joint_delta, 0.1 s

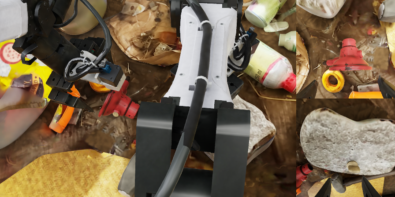R joints 16 121 100 -71 0 38, 382 -56 119, -3 0 -100, -36 -93 1, 46. L joints 8 110 72 -49 25 101, 364 153 81, 12 -40 -91, -99 3 -14, 92. Camera 55 -174 781, 40 28 -87, 41 -90 -10

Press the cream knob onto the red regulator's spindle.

R500500500500500500499 L503506497501512507500
